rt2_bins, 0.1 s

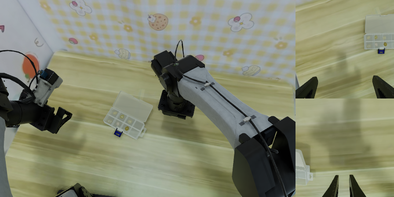R 298 -24 82, -3 -2 -100, -17 -99 3, 19. L 250 329 169, 43 -19 -88, -38 -92 1, 92. Camera 61 10 723, 40 9 -91, 11 -99 -5

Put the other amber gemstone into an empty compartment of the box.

0 131 116 128 128 128 134 199 128 128 128 128 128 128 1
